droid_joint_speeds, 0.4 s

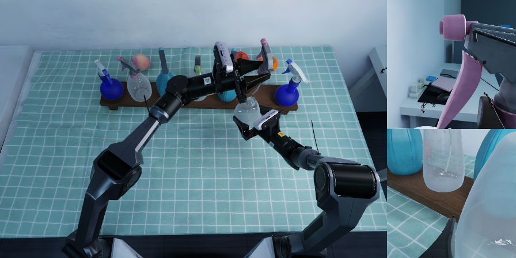R joints -6 109 -39 -47 -62 16, 425 -194 125, 80 56 -21, 57 -82 0, 83. L joints -34 133 -127 76 -48 -82, 419 -193 358, 16 -97 16, -99 -16 1, 33. Camera 22 -18 857, 43 1 -90, -1 -100 -2

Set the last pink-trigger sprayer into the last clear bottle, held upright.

[-0.01, 0.00, -0.01, -0.01, 0.00, 0.01, 0.58, -0.02, -0.06, 0.30, -0.17, -0.04, 0.29, 1.00]
